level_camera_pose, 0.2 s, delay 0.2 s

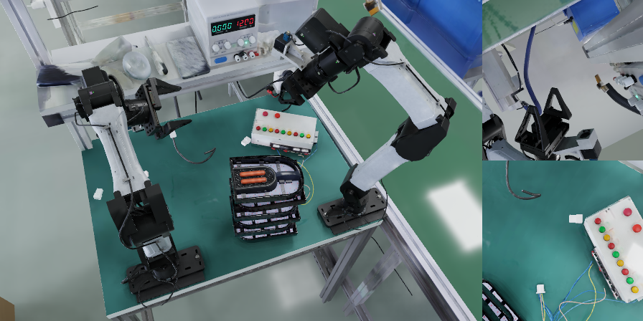R 125 676 698, -45 84 30, 62 5 79, 78. L -138 668 640, 82 31 48, -30 -47 83, 79. Camera 1031, 0 81 59, 100 0 0
R531669425455584530562505579078 L466667410582531548470453583079

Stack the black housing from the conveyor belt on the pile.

R538671437461585537577507564078
